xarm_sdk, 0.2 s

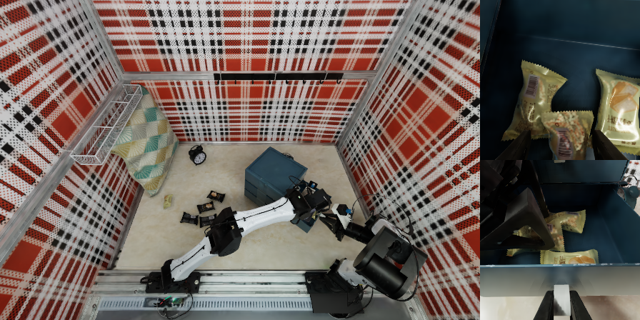R 218 -301 112, 61 70 -37, 75 -66 -1, 13. L 266 -207 116, 50 -24 -83, -54 -84 -8, 57. Camera -120 49 895, 64 0 -77, 0 -100 0
right.set_servo_cartesian([217.7, -301.0, 111.7, -178.3, -68.1, 47.4])
right.set_gripper_position(126)
left.set_servo_cartesian([266.2, -207.1, 116.0, -174.7, -33.6, -35.5])
left.set_gripper_position(543)

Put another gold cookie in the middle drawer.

right.set_servo_cartesian([218.0, -301.2, 111.7, -178.4, -68.1, 47.4])
right.set_gripper_position(0)
left.set_servo_cartesian([263.4, -209.7, 136.3, -174.3, -36.7, -36.1])
left.set_gripper_position(549)
